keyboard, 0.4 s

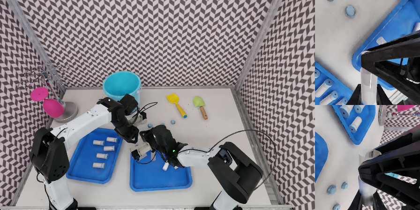R -81 754 444, -65 43 63, -33 -90 28, 16. L -120 749 412, 27 96 -5, 71 -24 -66, 22. Camera 881, -1 77 64, 100 1 0

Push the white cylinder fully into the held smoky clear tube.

R> a1 r2 w1 z19 L> x5
